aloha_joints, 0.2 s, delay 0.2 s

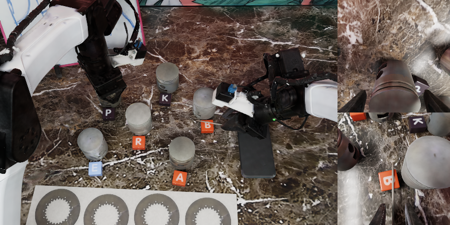R joints 12 108 62 -25 -40 -61, 348 -121 33, 11 67 -73, 98 -17 -2, 24. L joints -16 132 117 -74 -1 39, 430 171 56, -2 0 -100, -84 -54 1, 78. Camera 5 0 713, 48 2 -88, 1 -100 -2
[-0.284, 2.311, 2.034, -1.293, -0.012, 0.687, 0.85, 0.214, 1.887, 1.074, -0.434, -0.699, -1.069, 0.27]

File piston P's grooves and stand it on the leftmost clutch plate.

[-0.284, 2.311, 2.034, -1.293, -0.012, 0.687, 0.85, 0.225, 1.884, 1.044, -0.398, -0.671, -1.057, 0.27]
